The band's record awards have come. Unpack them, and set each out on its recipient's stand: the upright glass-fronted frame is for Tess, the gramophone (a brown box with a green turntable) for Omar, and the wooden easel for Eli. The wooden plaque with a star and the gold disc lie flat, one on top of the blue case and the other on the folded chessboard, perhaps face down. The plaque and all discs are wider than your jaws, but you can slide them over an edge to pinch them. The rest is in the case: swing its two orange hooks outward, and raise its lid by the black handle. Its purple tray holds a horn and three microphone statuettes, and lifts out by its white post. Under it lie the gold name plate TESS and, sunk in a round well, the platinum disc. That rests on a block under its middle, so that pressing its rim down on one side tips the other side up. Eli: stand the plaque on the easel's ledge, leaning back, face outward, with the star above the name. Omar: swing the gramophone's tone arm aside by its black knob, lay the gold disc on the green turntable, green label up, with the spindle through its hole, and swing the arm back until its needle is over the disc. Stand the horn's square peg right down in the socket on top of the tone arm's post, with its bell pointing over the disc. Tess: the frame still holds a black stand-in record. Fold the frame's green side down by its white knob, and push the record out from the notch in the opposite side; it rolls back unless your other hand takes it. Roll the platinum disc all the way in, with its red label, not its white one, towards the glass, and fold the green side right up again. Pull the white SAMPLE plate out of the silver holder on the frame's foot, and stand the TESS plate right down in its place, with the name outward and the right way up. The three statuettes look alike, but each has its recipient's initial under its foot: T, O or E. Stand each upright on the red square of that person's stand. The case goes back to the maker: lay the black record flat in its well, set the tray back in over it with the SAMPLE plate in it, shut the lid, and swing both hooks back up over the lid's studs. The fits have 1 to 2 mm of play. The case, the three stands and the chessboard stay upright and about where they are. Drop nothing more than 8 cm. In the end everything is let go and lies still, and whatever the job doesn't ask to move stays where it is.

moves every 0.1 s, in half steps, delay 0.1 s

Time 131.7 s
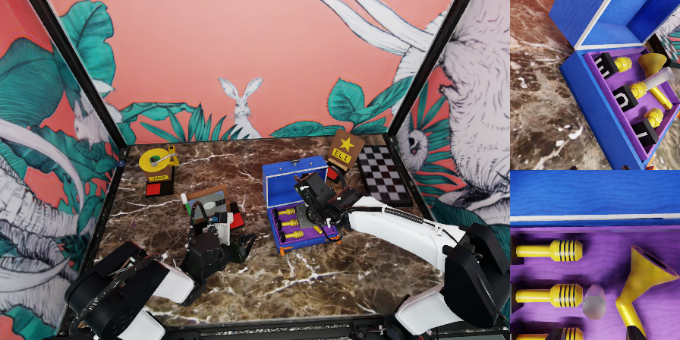C551 R539683352490586549597498522034 L497690339567536565569438463027

R487530515502494502500
R489526516502494504500
R491524514
R491522514
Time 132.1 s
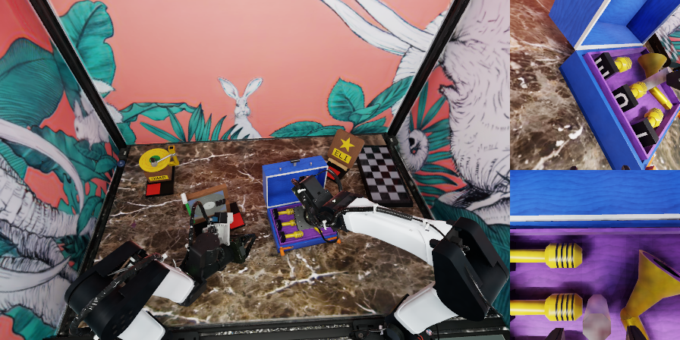C551 R539687353490586549597498523034 L497690339567536565569438463027

R489520512498496502500
R490516508498494502500
R492516508498496502500
R494512508
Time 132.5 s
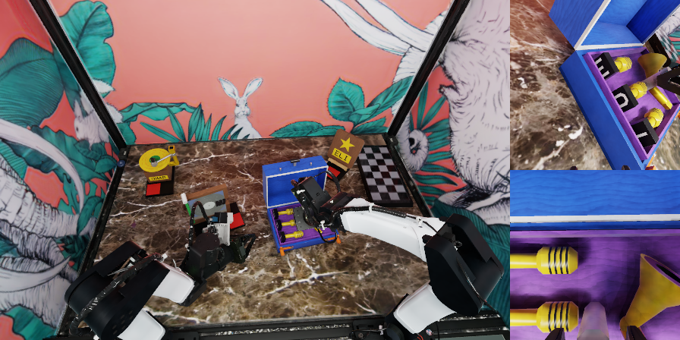C551 R539690354491587549597497522034 L497690339567536565569438463027

R496512506
R496510504
R494510502
R494508504
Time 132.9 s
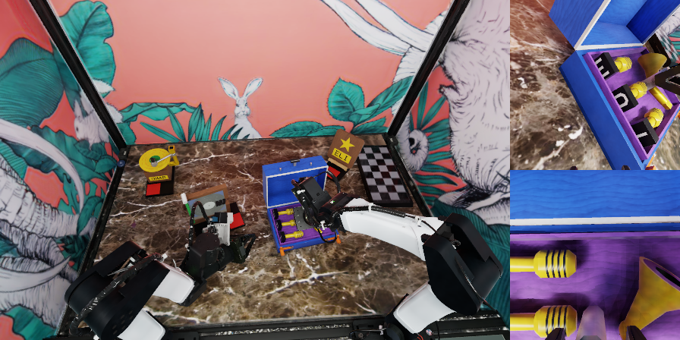C551 R539690354491586550598498522034 L497690339567536565569438463027

R494508504
R494508502
R494506502
R494504500
hold
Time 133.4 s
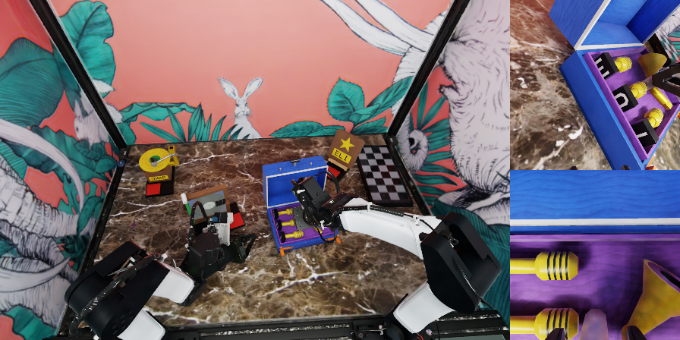C551 R538691355490587549597498523034 L497690339567536565569438463027

hold
hold
hold
hold
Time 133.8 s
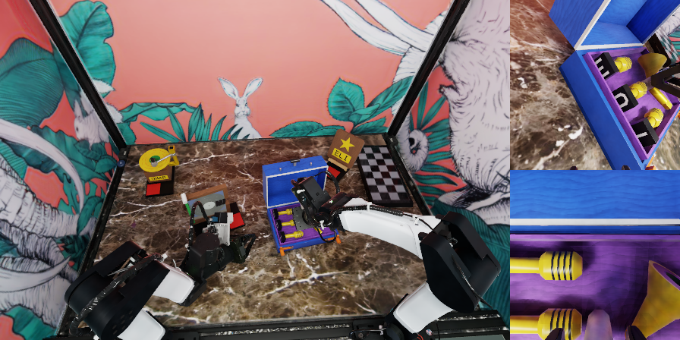C551 R538691355489587549597499524034 L497690339567536565569438463027

R502500500500502498466
R502500500500502498466
R502500500500502498485
R500500500500502500485
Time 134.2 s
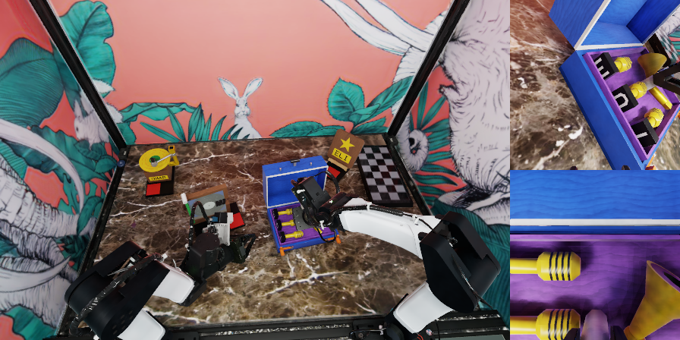C551 R538691355489587549597498524016 L497690339567536565569438463027

R500500500500502500485
R500488500 L486506497490496506500
R500476500 L470510493481492511500
R500466498 L454488498479486511500
R502456498 L442470503477480511500
R500458500 L454484506480484509500
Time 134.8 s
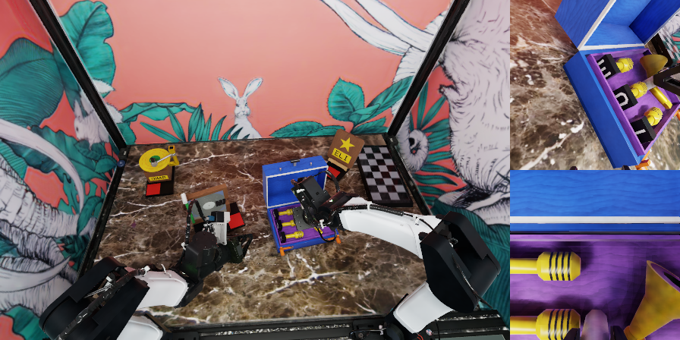C551 R538691354490587548597498524016 L494686338565539566571438467027

R500450498 L456480506482484509500
R500440496 L452482504480484509500
R502442496 L460484504484486507500
R502432496 L460462508490486506500
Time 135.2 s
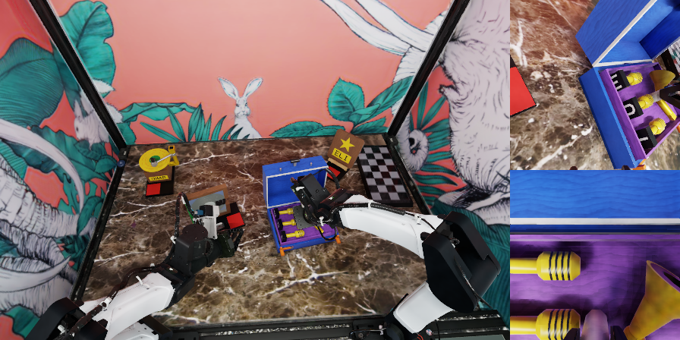C551 R539689354491588547597497524016 L487679339559543569574438475027

R500420496 L456460508488484505500
R494406504508500508490 L444448509486480505500
R492396508512500511490 L442434509490480504500
R466400492515492513490 L442438507488480503500
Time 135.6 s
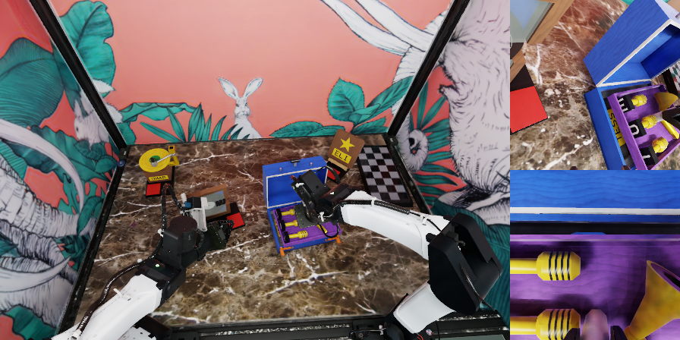C551 R540686352494590543597494524016 L481669341553544573576438482027

R443408477517484515490 L442446503484480505500
R426416461515478517490 L444448501484482505500
R418420452515474517490 L444444501484482505500
R420418454515476519490 L444446499486482505500
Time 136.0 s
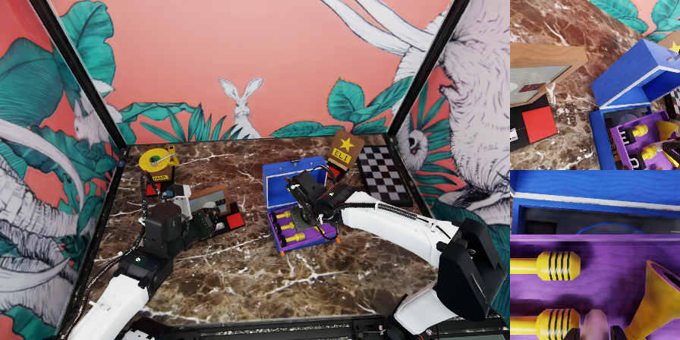C551 R534681347491590542594494533016 L472658343544546577578438492027

R420416456515478521490 L444446499486484505500
R418418456515478521490 L446448500486484505500
R416422456513478521490 L446446502486484505500
R418430456513478521490 L452444504488486503500
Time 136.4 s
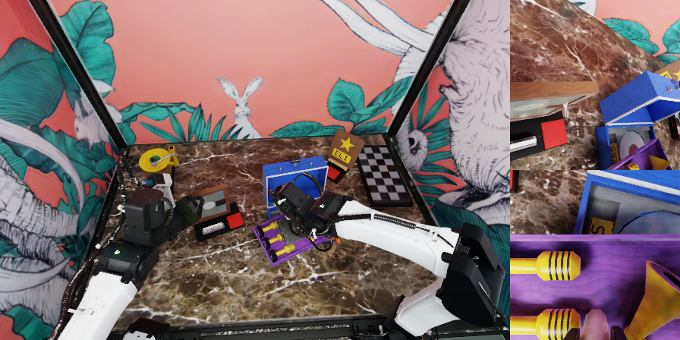C551 R524678337484590541588495547016 L463647345535549580579439503027

R420436458511478519490 L452444508490486504500
R416442460511478521490 L468464507494492504500
R408442460513478523490 L484482507498498502500
R425448477511484523490 L496500504
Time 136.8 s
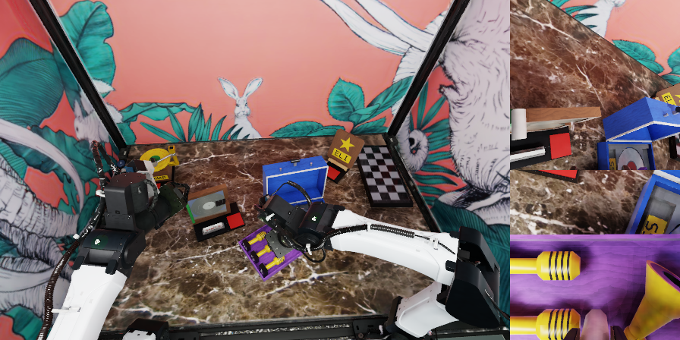C551 R514675328476589539581496559016 L456637347527550582579440511027

R421456476511484525490 L500500504
R413458474511482527490
R423456484511486527490
R423474476509484522490
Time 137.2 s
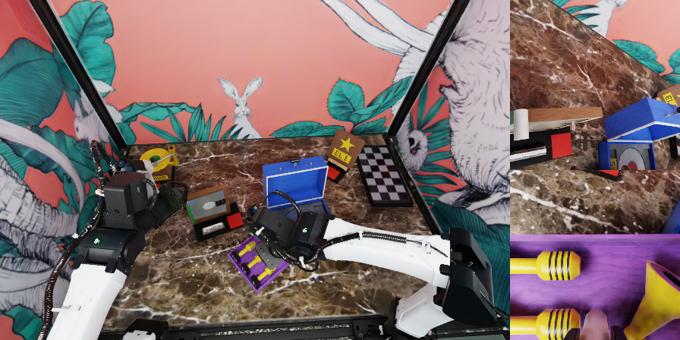C551 R507676322472589537575496566016 L456637347527551582579440511027

R427490475509484522490
R435490479509486520490 L500496502
R439500475507484518490 L500494502
R447502478505486516490 L500492500
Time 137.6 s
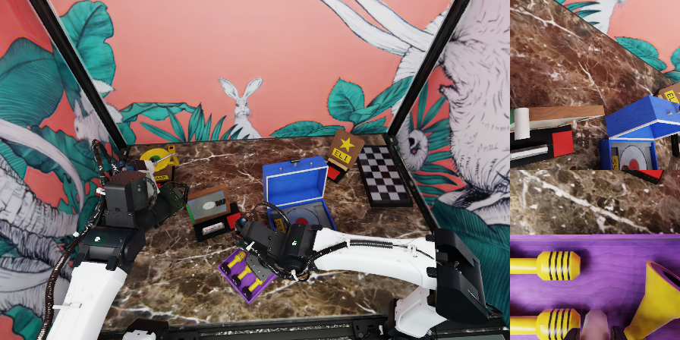C551 R501680317467588535570497572016 L456638347528552581579440511027

R449502480505488516490 L500494500
R451496482505488516490
R460492490505492516490
R468490499503496514490
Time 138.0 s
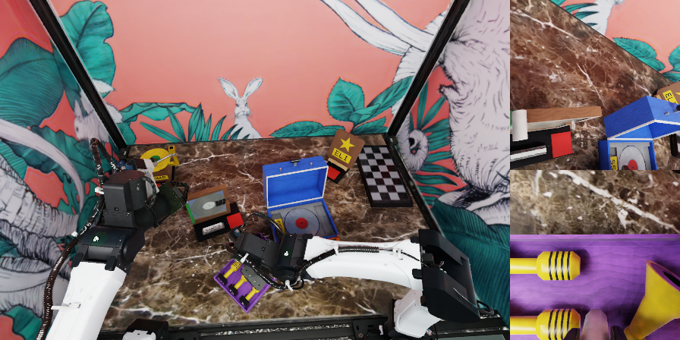C551 R498685314467588533566496575016 L456637347528551581579440510027

R476490503503498514490
R478490503503498512490
R478490503503498512490
R478490505503498512490
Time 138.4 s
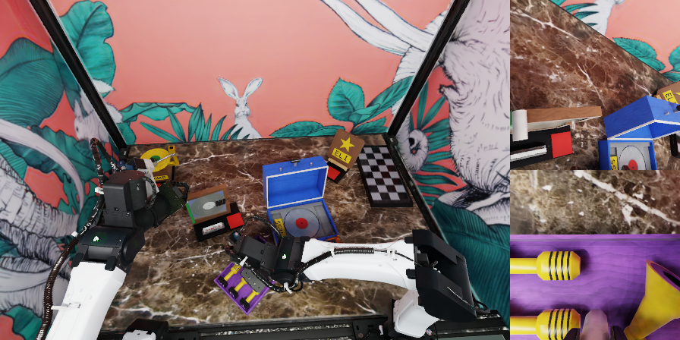C551 R498688313468589533565496575016 L456637347528551581579440510027

R478490505503498512490
R478486505503498512490
R476480505503498512490
R476474505503498514490
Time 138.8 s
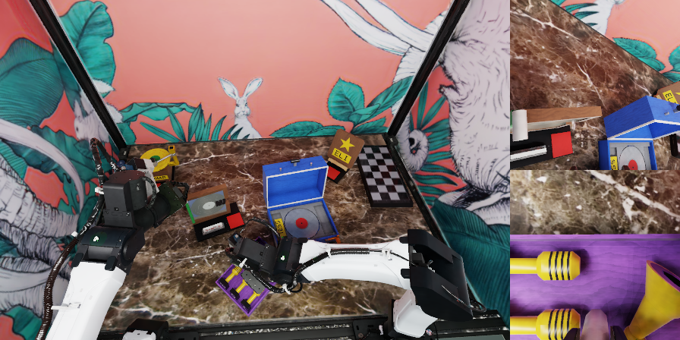C551 R499690313469589532565495576016 L456637347528551581579440510027

R474472505503498514490
R474472505503498514490
R474472503503498514490
R476474505503498514490
R480474503503500512490
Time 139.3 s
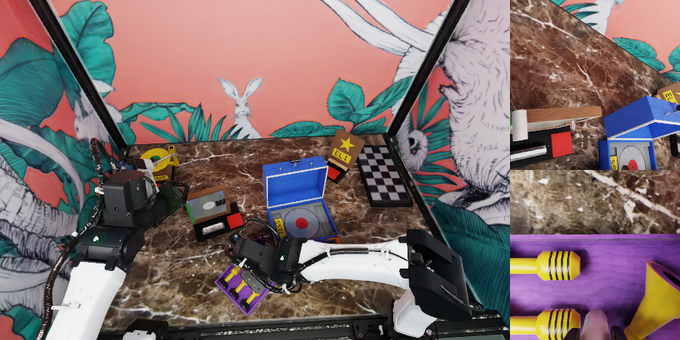C551 R498690313468589533565496576016 L456637347528551581579440510027

R484478503502500510490
R490480502502500508490
R492482502502500506490
R494482502
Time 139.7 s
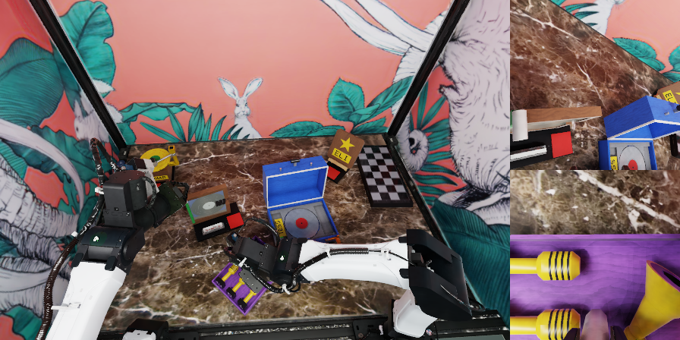C551 R496689314465588533565497576016 L456637347528551581579440510027

R496484502
R496484502
R498488502
R498494502
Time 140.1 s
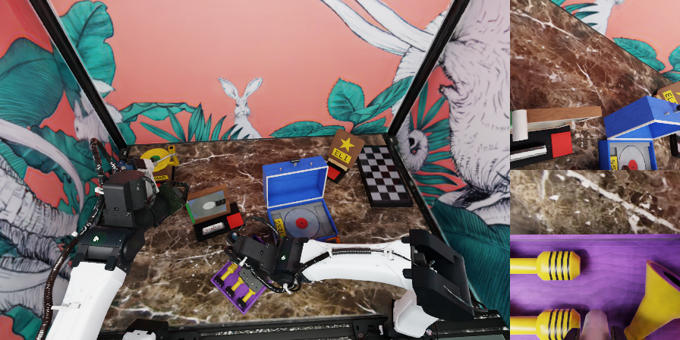C551 R496688314464587533565498576016 L456637347528551581579440510027

hold
R502504500
R502504500
R502504500
R502504500
R502504500
R502504500
R502504500
R502504500
R500512504500502500490
R498520508500504502490
R500532508
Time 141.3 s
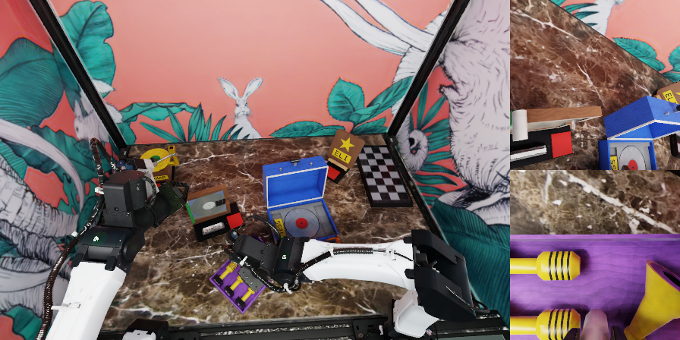C551 R495687314463586534565498576016 L456637347528551581579440510027

R502542504
R508556502
R512562501496502494490
R510558500496502494490
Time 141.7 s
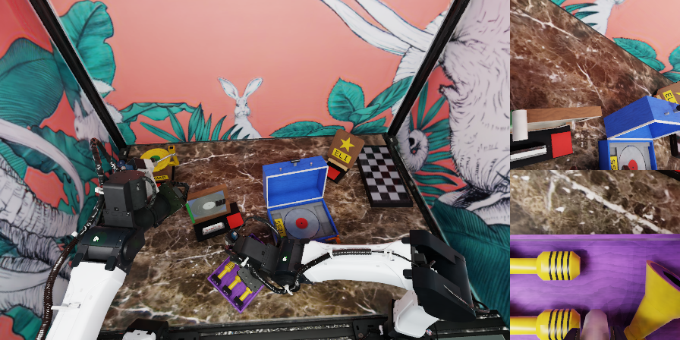C551 R494688314460585535565500576016 L456637347528551581579440510027

R508556502496502494490
R510554500496502494490
R510554500496502494490
R512554499496502494490
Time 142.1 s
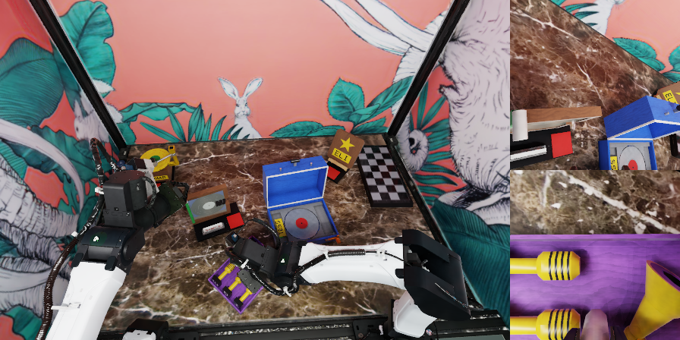C551 R494692315460585535565500576016 L456637347528551581579440510027

R514552497496500492490
R514550493496500492490
R512544493496500492490
R512542495496500492490
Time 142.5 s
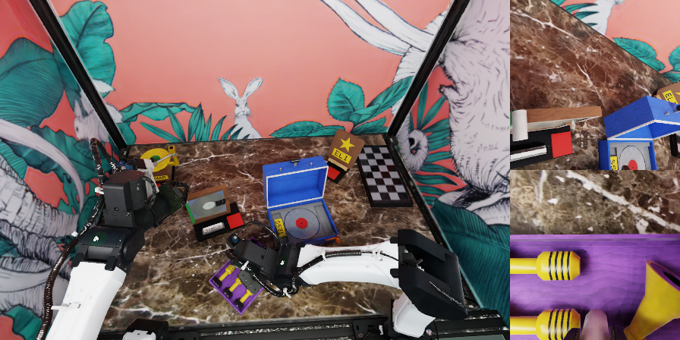C551 R494694314461585535565499576016 L456637347528551581579440510027

R514540495496500492490
R514540495496500492490
R514538495496500492490
R514540495496500492490
R514536495496500492490
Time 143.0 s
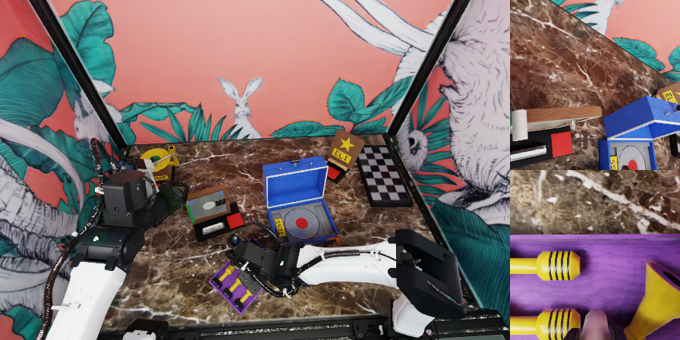C551 R494695314461585534565499576016 L456637347528551581579440510027

R508522496496500496490
R502506498
hold
hold
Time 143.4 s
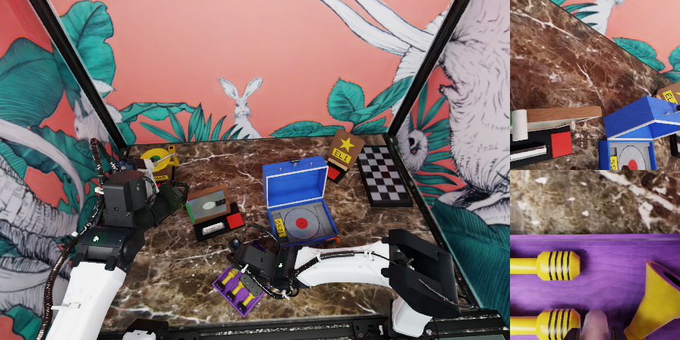C551 R496699314463587533565498576016 L456637347528551581579440510027

hold
R500502500500500500519
R502502500500500500519
R502502500500500498516
R512508499498502494500
R516510497498502492500
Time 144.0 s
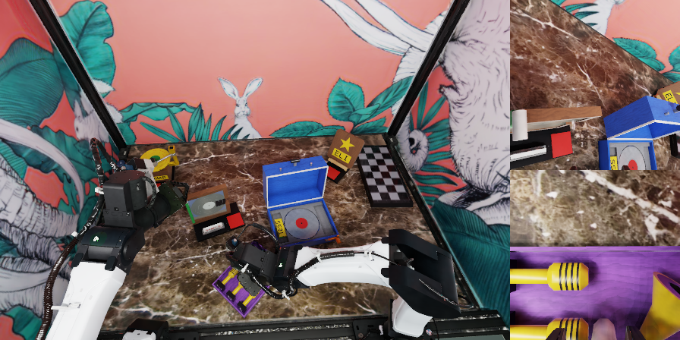C551 R493698314460585534565501576033 L456637347528551581579440510027

R516510497498500492500
R518482491498500490500
R521454485498498492500
R517432485
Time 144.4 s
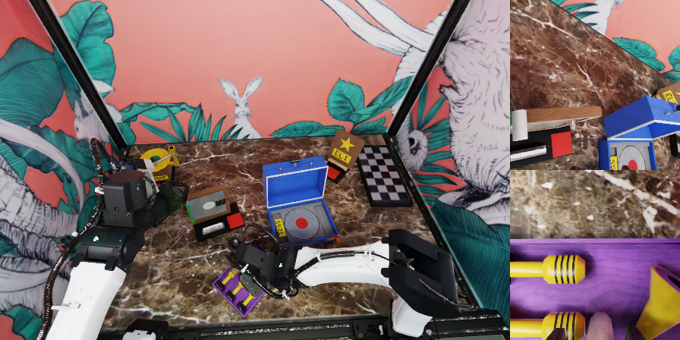C551 R496698313463587532565499576033 L456637347528551581579440510027

R504412492
R498412494504500506500
R500424490502498504500
R514446493498484494500
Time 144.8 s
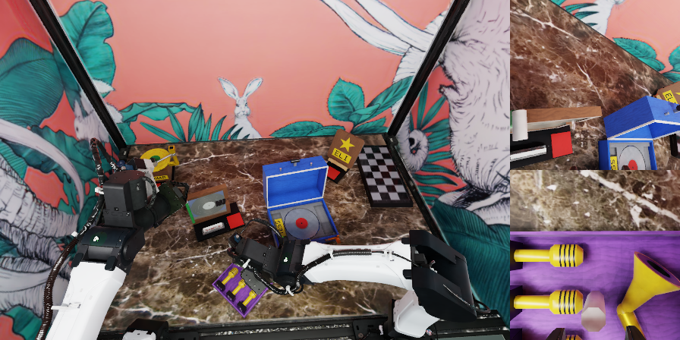C551 R497689313464588532565499576033 L456637347528551581579440510027

R526460497495472488500
R534466498493462484500
R540466500491456482500
R538472500491452482500
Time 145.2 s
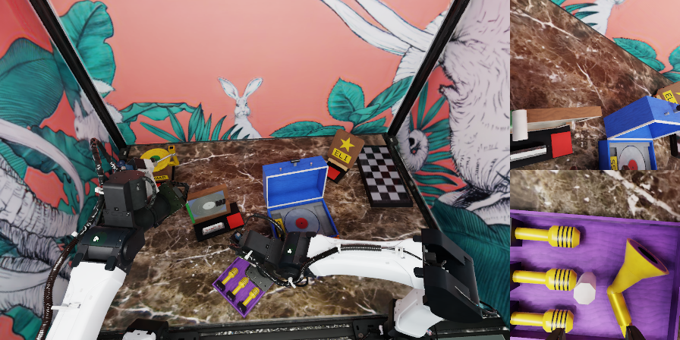C551 R502687313468591525557497582033 L456637347528551581579440510027

R534478498491448482500
R532500495491452484489
R528516493491458486489
R524526493491464486494
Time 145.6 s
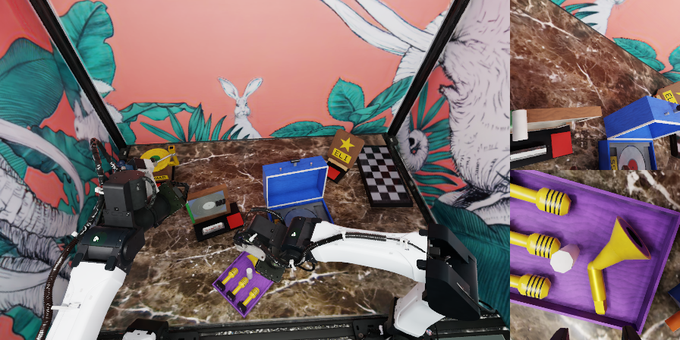C551 R508686315473595515540496592026 L456637347528551581579440510027

R522532493491470488500
R520534491493476488500
R517534489492484490500
R511530488494488492500
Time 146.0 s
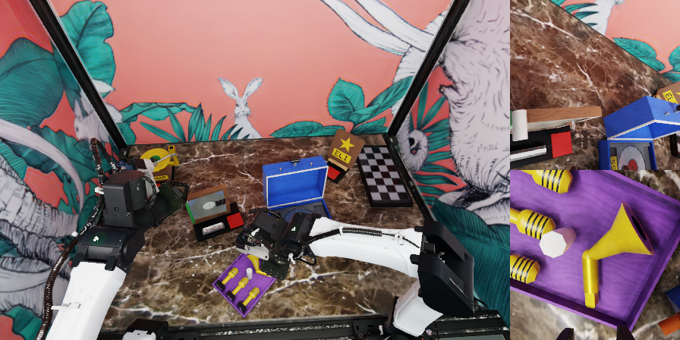C551 R511689315476597510529497596023 L456637347528551581579440510027

R506528490494492494500
R504528492494496494500
R502526492494498496500
R502526492494498496500
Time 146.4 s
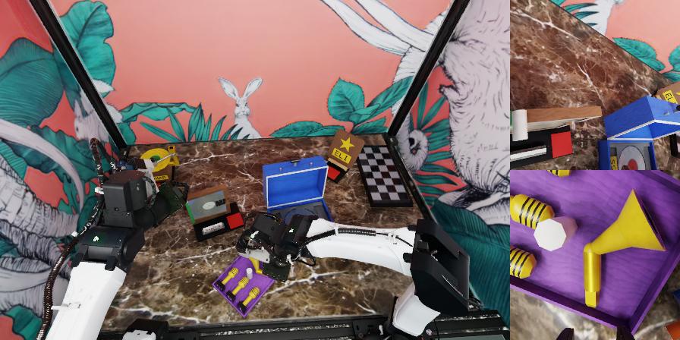C551 R512692315479597508527498596023 L456637347528551581579440510027

R502520492
R500514494
R500510494
R500508494
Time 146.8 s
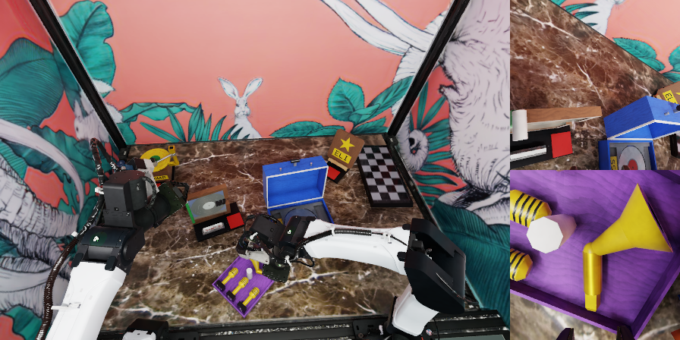C551 R512694315480598508526498596023 L456637347528551581579440510027

R500508494
R500508494
R502508494
R502504496
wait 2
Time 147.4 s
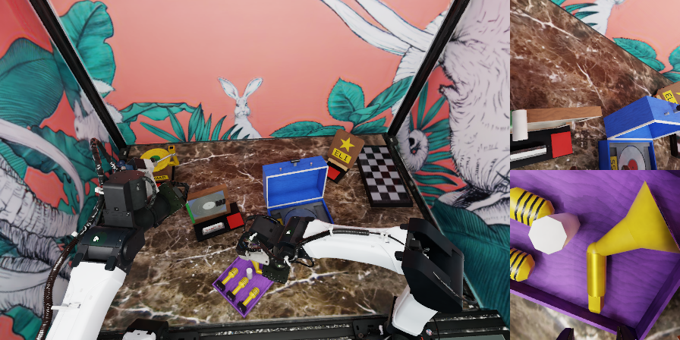C551 R513695314480598506526499597023 L456637347528551581579440510027

hold
R496516502502498504500
R492528506502498506500
R490528506502498506500
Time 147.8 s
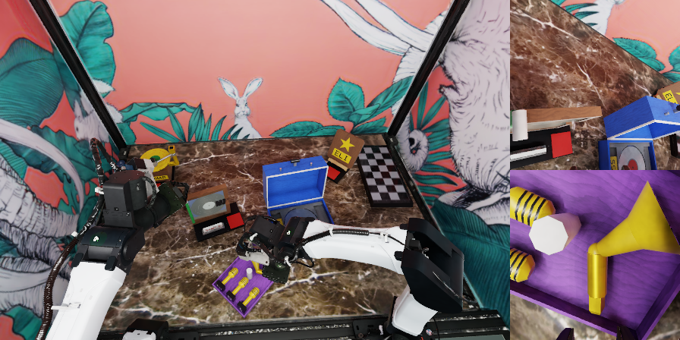C551 R513696314480598506525500597023 L456637347528551581579440510027

R486524505
R484520503502500506500
R488520501
R490520500502500502500
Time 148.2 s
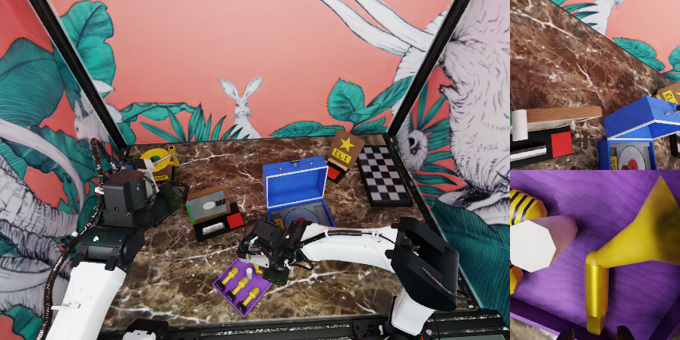C551 R512701314479598505525500597023 L456637347528551581579440510027

R490518498
R490516498
R492512500
R496510502502500500500
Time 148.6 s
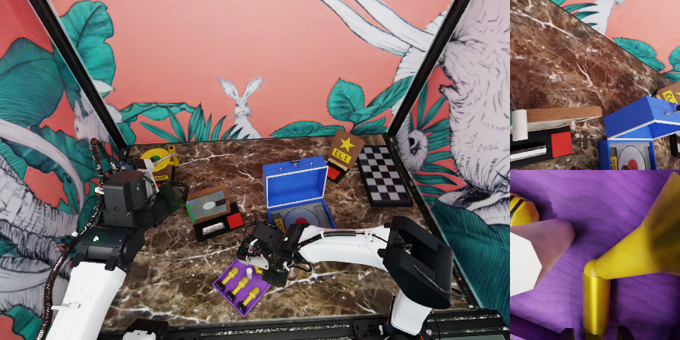C551 R512704314479598505525500597023 L456637347528551581579440510027

R498508502
R500506500
R500504500
hold
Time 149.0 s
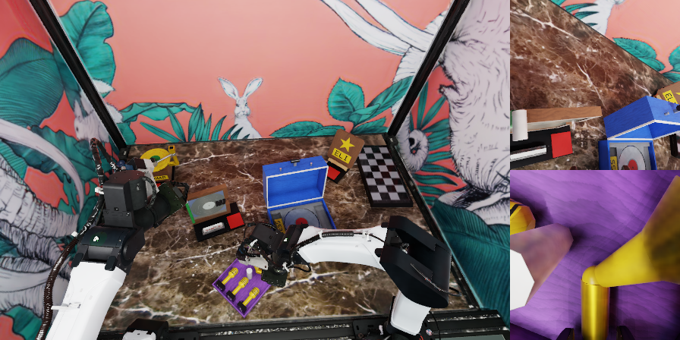C551 R511705314478597506525500597023 L456637347528551581579440510027

R500504498
R500504498
hold
hold
hold
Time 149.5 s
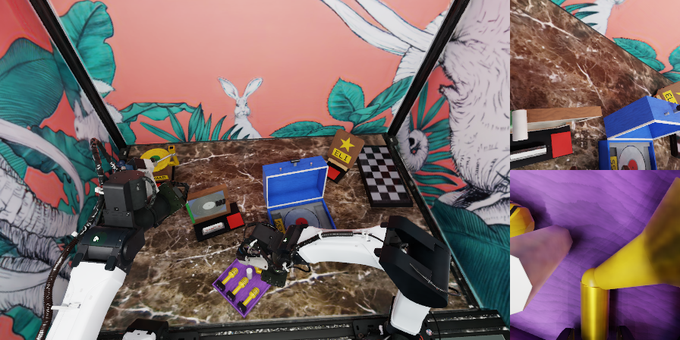C551 R511705314478597506525500597023 L456637347528551581579440510027

hold
R504500500500500498477
R502500498500500498477
R502500498500500498486
R502500498498500498486
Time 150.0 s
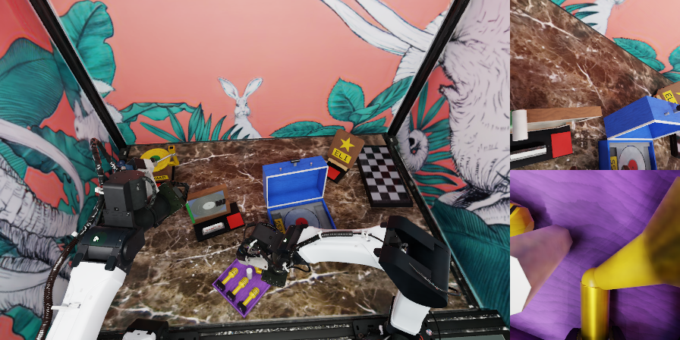C551 R511705314478597506525500597015 L456637347528551581579440510027

R502500498498500498486
R502470498 L508492500514508503500
R504442498 L516482499528518505500
R500426498 L524482493540528510500
R492414502502498506490 L529482489543534512500
R483406511505492518490 L535480488545538514500
